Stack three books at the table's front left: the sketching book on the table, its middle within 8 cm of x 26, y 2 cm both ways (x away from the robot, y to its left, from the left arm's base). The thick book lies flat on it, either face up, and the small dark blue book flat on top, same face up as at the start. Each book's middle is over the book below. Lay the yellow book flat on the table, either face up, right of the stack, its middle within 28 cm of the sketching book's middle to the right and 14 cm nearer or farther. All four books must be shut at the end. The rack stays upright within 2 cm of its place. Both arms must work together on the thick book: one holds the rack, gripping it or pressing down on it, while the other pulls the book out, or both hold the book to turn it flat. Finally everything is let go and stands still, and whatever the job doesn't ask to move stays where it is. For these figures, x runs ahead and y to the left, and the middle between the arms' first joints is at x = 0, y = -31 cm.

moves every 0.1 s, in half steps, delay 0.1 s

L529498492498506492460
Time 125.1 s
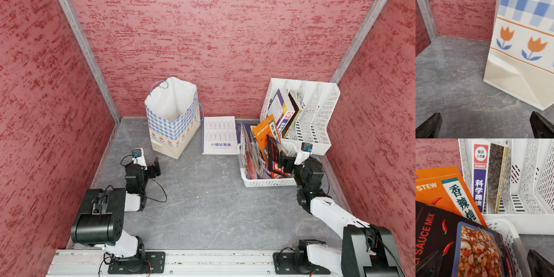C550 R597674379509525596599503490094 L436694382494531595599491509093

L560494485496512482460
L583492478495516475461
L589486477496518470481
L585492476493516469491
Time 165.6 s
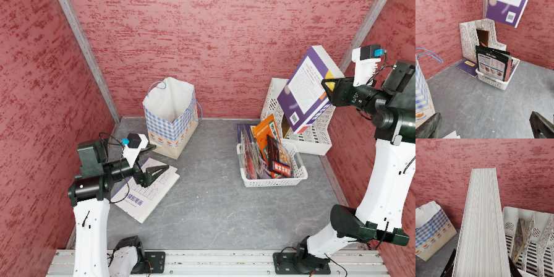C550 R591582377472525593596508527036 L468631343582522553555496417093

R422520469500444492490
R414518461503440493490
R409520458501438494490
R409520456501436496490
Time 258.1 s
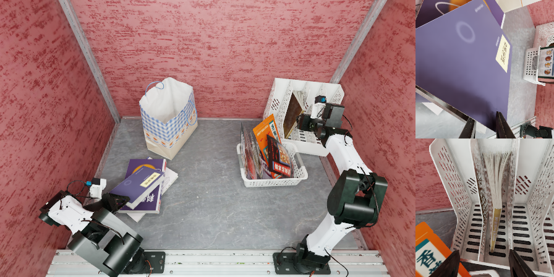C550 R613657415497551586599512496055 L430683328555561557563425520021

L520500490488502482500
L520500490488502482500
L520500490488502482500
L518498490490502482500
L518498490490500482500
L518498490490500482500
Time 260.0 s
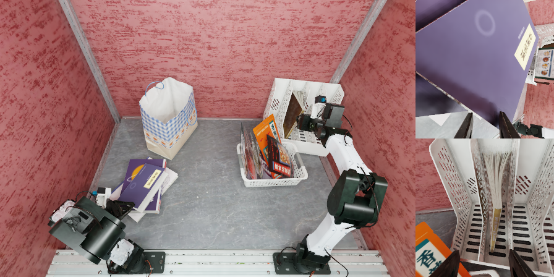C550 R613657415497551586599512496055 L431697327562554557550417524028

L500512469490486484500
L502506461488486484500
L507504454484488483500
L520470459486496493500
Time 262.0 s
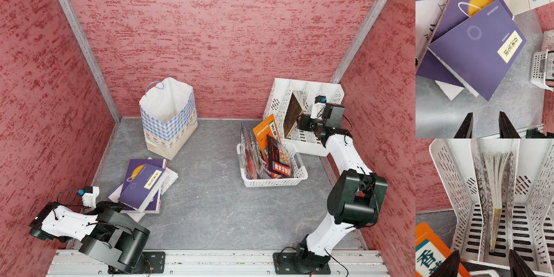C550 R613657415497551586599512496055 L426683321547565560566429526028

L517500492492500483500
L517500492493500485500
L517500492493500485500
L515500493493500485500
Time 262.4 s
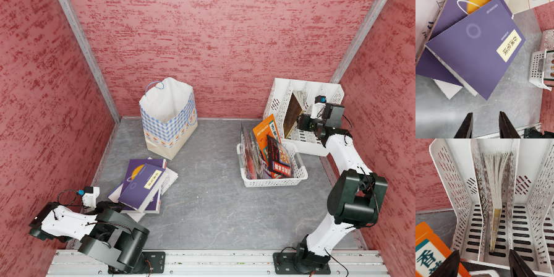C550 R613657415497551586599512496055 L427683321548565560565428526028

L515500493493500485500
L515500495493500485500
L515500495493500487500
L515500495493500487500
L513500493493500487500
L513500493493500487500
L513500493493500487500
L513500495493500485500
L531500520494498489493
L546502545492498493492
L548502555493496495500
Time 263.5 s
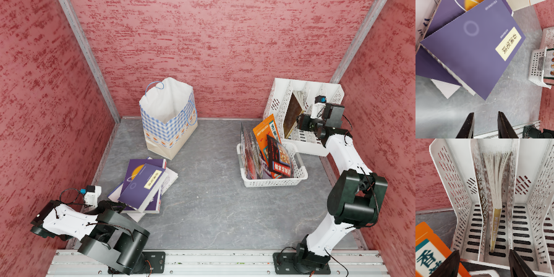C550 R613657415497551586599512496055 L429683322549566557566429525023

L545504566493488495500
L536510574492482491500
L532512573492480493500
L519530563491478494500
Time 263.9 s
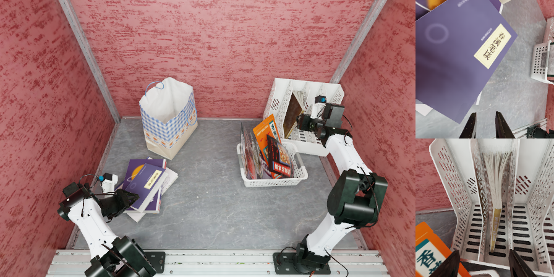C550 R613657415497551586599512496055 L439682331550568553570432521020

L508548556491476496500
L498566537491480496500
L493570524494482499500
L487568517496486501500
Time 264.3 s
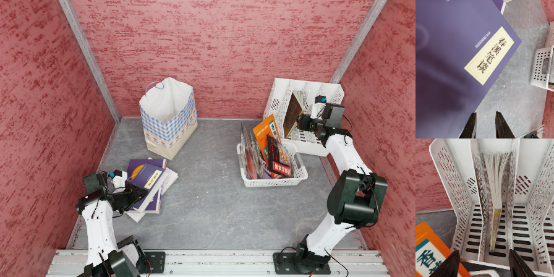C550 R613657415497551586599512496055 L444688337549569553568432527020

L488568513498490502500
R506516521500502500500 L492568510500492502500
R514532540500506500500 L493570508
R521542559502508500500 L493550508
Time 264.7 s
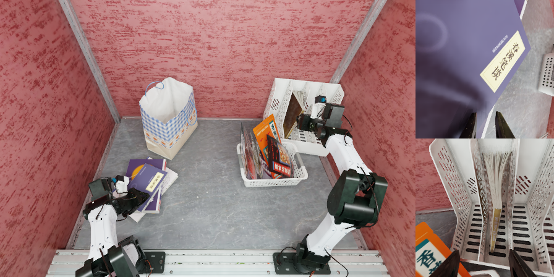C550 R613658416498551586599512496055 L444698337547570554567432530020

R526550568500510500500 L493530508
R525536568502510500500 L490498502495496503500
R520514567504508501500 L489468496492496502500
R513500550506506501500 L489468494490496502500
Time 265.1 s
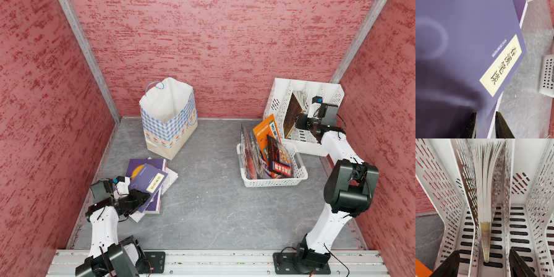C550 R617665424501553585599511492055 L444699339547568556566431528020

R507496545 L491454494492496502500
R504504540 L494454491492498500500
R503510542 L494452491494498499500
R500520529 L494468493
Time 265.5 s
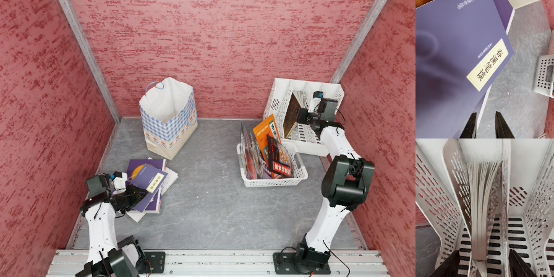C550 R619662431502549587599511491055 L443690339546569556567432529020

R499526523492502502500 L496476491494498499500
R496526519492502502500 L496480491494498499500
R496524521494500501500 L493474495
R493526518493500504500 L493476497
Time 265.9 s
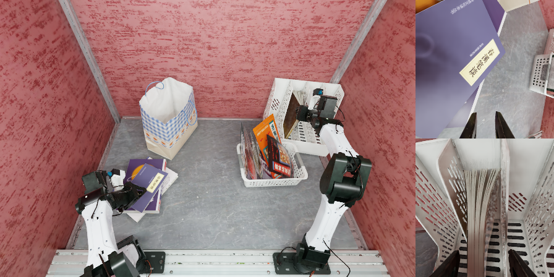C550 R620662434503548588599511491055 L443685338547569555567432529020

R493528518493500504500 L493482497
R493528518493500504500 L493484497
R491528516493500504500 L491484498
R491528516493500504500 L492482500
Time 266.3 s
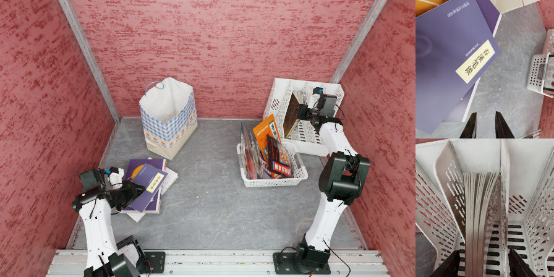C550 R620661436503548587599511491055 L443682338547570555567432530020

R491526514493500504500 L492486500
R490528510494500501500 L494492501
R491528508494500501500 L494498501
R491528506494500501500 L494500501
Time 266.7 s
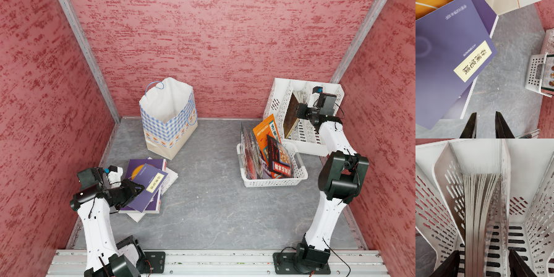C550 R620661437503549587599511491055 L442680338547570555567432530020

R493528506494500501500 L492500502
R493528506494500501500 L492500502
R491528506494500501500 L493500504
R493528506494500501500 L493500504
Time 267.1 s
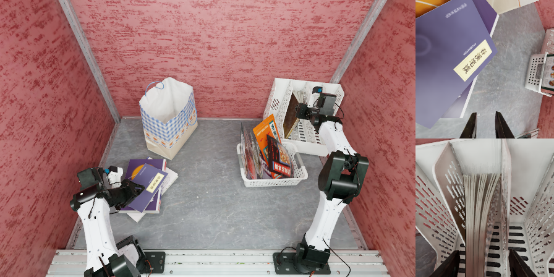C550 R620661437503549587599511491055 L443680337547570554567432530020

R491528506494500501500 L493500504
R493528506494500501500 L493500504
R491528506494500501500 L493500504
R493528506494500501500 L493500504
R493528506494500501500 L493500504
R493528506494500501500 L495500503
R493528506494500501500
R493528506494500501500
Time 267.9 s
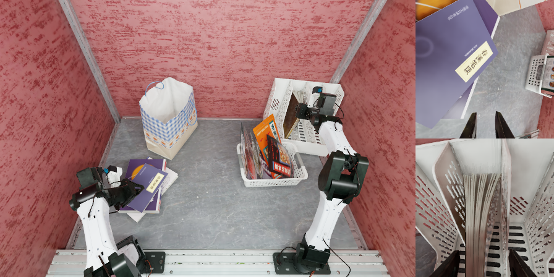C550 R620661437503549587599511491055 L442680338546570555567432531020

R493526506495500503500
R495522505
R498510502
hold
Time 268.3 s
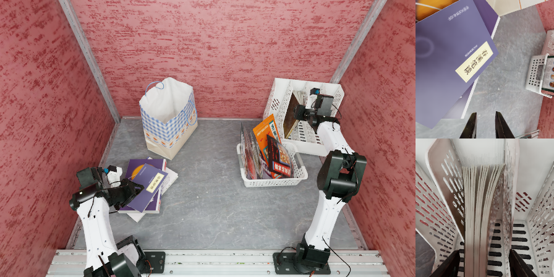C550 R619665438502551586599511491055 L442680338546570554567432531020

hold
hold
R496498501500500500460 L490500529502494498480
R490498502500500500460 L479498557505490495480
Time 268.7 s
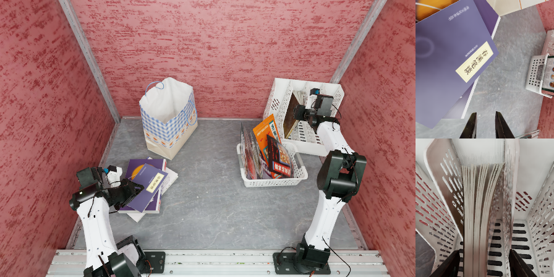C550 R619665438502551586599512491045 L442680338546570555567432531013

R488498500500500500464 L474496573507488494495
R494500499500502500481 L473494585509488496500
R494500499500500500482 L472490590511488496500
R496500499500500500482 L473486587511488496500
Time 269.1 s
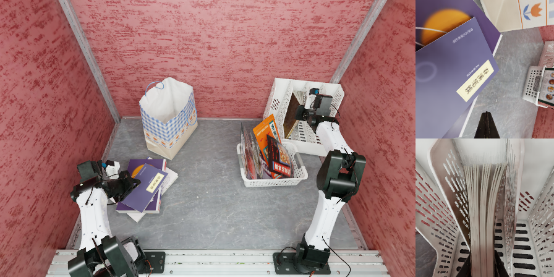C550 R618665438502551586599512490018 L438681348545569557562430535000

R496500499 L470488590511486496500
R496500499 L472488592511486496500
R494500499 L473488587511486496500
R496500499 L474490589511486496500
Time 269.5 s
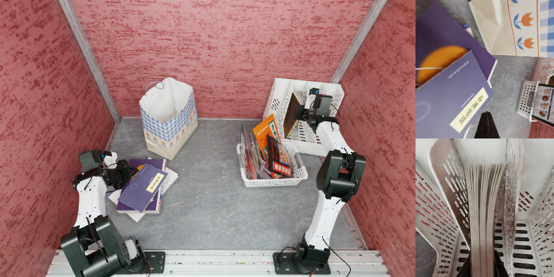C550 R618665438502551586599512490018 L433681361543566562558427537000

R496500499 L472490592511486496500
R496500499 L475492587511488496500
R496500499 L478498588511492494500
R496500499 L478502590511494494500
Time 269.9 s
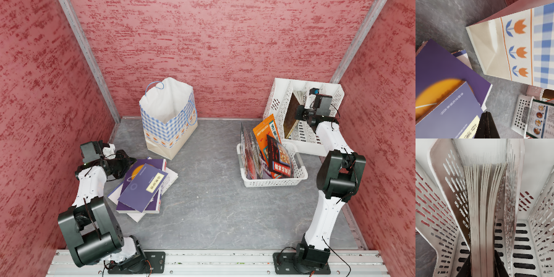C550 R618665438503551586599512490018 L428681373541563566554425538000

R496500499 L483504583511496494500
R496500499 L489510582511500494500
R496500499 L491512584511502494500
L495510575511504494500
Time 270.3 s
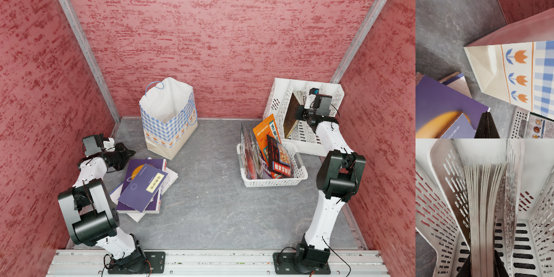C550 R618665438503551586599512490018 L424684385541560569550423538000

L498514576511506494500
L500518578512508491500
L501514571511510492500
L503520573511510492500
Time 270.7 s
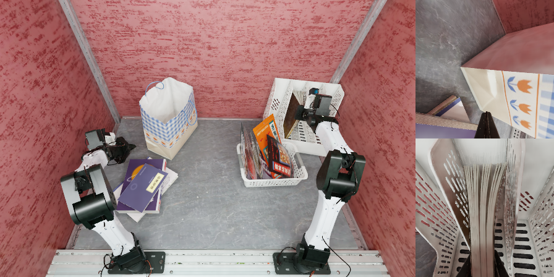C550 R618665438503551586599512490018 L421688397542558570549420536000

L503520575510510490500
L506516568511510492500
L513524571507514486500
L519528572505516483500
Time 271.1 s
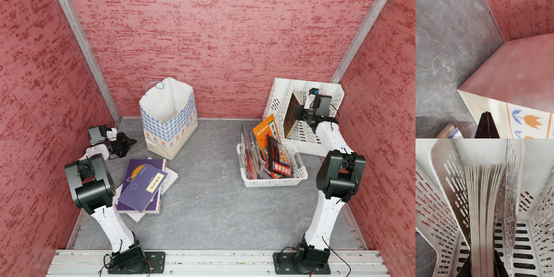C550 R618665438503551586599512490018 L418692408546554570547418532000

L520522557505514485500
L533526542500518480500
L541524532495520477500
L545524540494522473500
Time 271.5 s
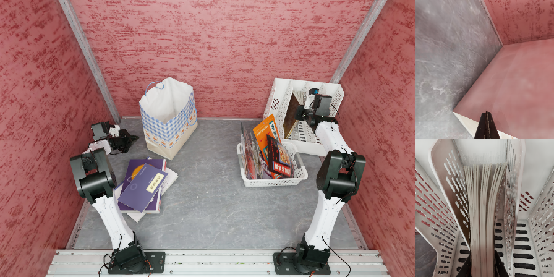C550 R618665438503551586599512490018 L418696417553550569544415529000

L552532534490524469500
L554536523488524470500
L550536516486522472500
L547530511486518474500
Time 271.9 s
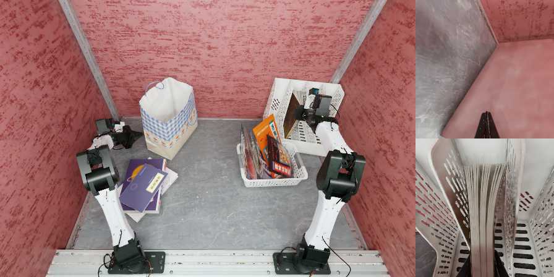C550 R618665438503551586599512490018 L422700425563545563538411526000

L539520502490514480500
L537518500490514482500
L535518501492512483500
L534522505492512483500
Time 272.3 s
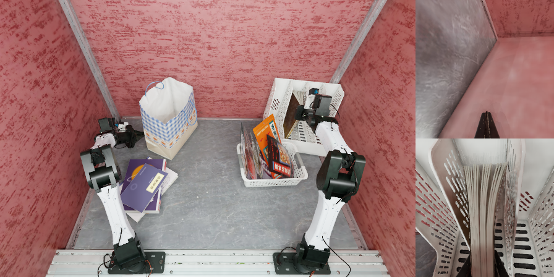C550 R618665438503551586599512490018 L424701427569543559533410527000

L535526503490512484500
L535526503490512482500
L533524501490512484500
L530520496493510485500
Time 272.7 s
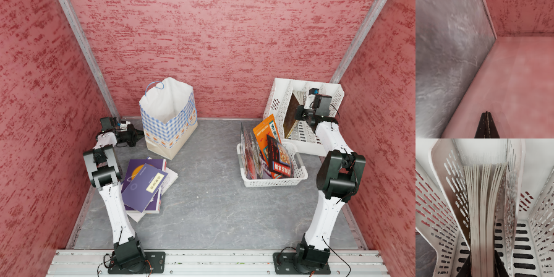C550 R618665438503551586599512490018 L426703430572541556530409527000

L527516494493508487500
L525514491494508489500
L525514493494508491500
L523514493494506491500
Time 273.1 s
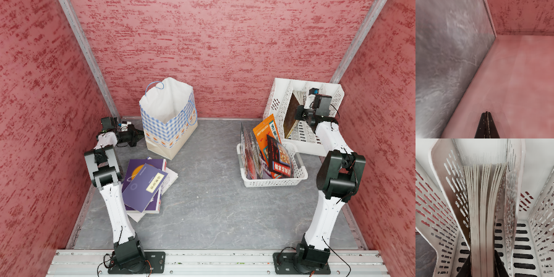C550 R618665438503551586599512490018 L426703430574540555529408528000

L523516493494506493500
L523518493496506493500
L523518493496506493500
L535518491496506493500
L549516488496506493500
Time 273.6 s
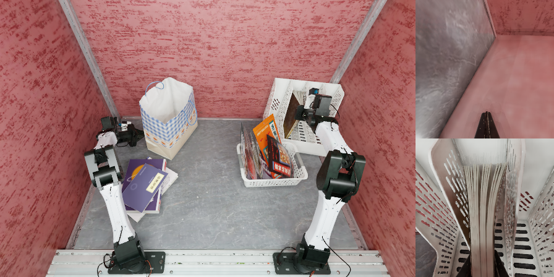C550 R618665438503551586599512490018 L426703430574540554528408528000

L560516485494506493500
L562502485497506495500
L554478493504504497500
L542464497508502498500
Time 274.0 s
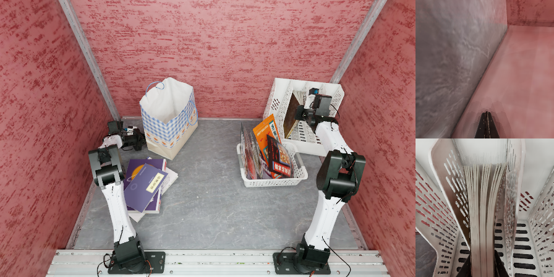C550 R618665438503551586599512490018 L433710427576540551526409533000

L533458499508502500500
L531464500508502500500
L532472497
L536478495
